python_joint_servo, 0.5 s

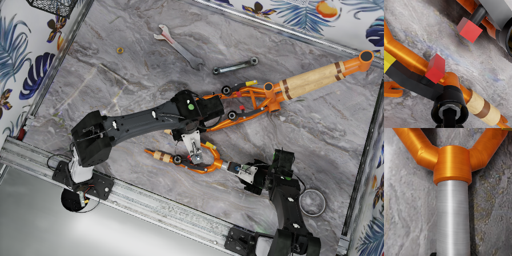R joints 8 80 30 -27 -35 -79, 210 -176 20, 9 60 -79, 99 0 11, 26. L joints -47 114 94 -70 0 96, 257 30 92, -1 0 -100, -61 79 1, 11. Camera 15 -73 1181, 23 8 -97, 35 -94 0
right.servo_j([0.145, 1.398, 0.532, -0.473, -0.615, -1.387])
right.gripper.move(0.026)
left.servo_j([-0.817, 1.982, 1.644, -1.229, 0.006, 1.673])
left.gripper.move(0.011)

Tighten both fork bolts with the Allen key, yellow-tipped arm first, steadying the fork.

right.servo_j([0.146, 1.399, 0.531, -0.472, -0.608, -1.389])
right.gripper.move(0.019)
left.servo_j([-0.819, 1.895, 1.682, -1.274, 0.002, 1.669])
left.gripper.move(0.000)
